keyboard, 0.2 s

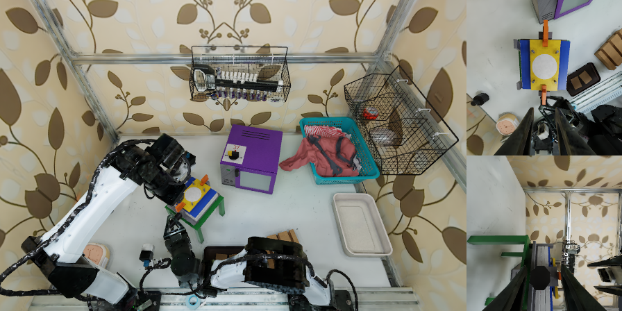R -204 741 328, -39 0 92, 0 -100 0, 47. L -178 640 365, 13 97 19, 83 0 -56, 30. Camera 907, -1 78 63, 100 1 0

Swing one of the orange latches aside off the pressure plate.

R> r1 w1 x1 L> d3 f12 w5 i2 e1 l1
